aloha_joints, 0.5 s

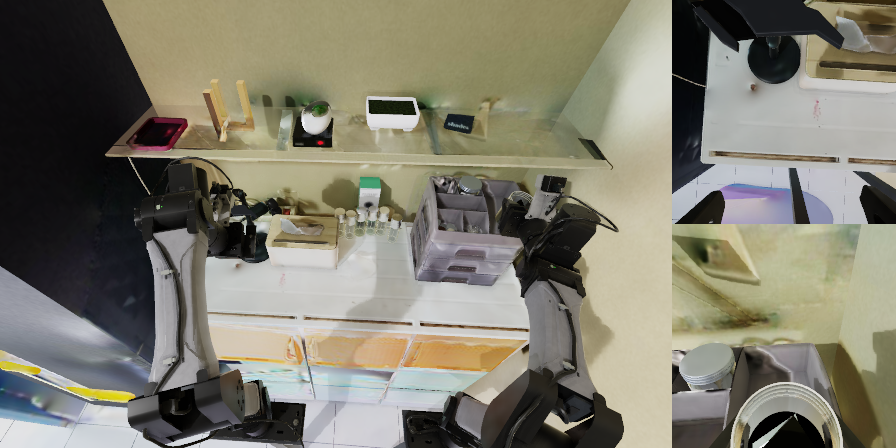R joints -26 73 63 0 -20 -4, 409 -356 292, 98 -10 -18, -11 -99 -1, 49. L joints 17 78 99 -85 7 11, 273 286 254, 44 2 -90, 8 -100 2, 92. Camera -96 41 774, 66 3 -75, 5 -100 1
[0.301, 1.365, 1.736, -1.489, 0.126, 0.191, 1.00, -0.459, 1.276, 1.096, -0.006, -0.344, -0.071, 0.53]

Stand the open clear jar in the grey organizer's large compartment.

[0.301, 1.365, 1.736, -1.489, 0.126, 0.191, 1.00, -0.459, 1.261, 1.040, 0.045, -0.348, -0.097, 0.41]
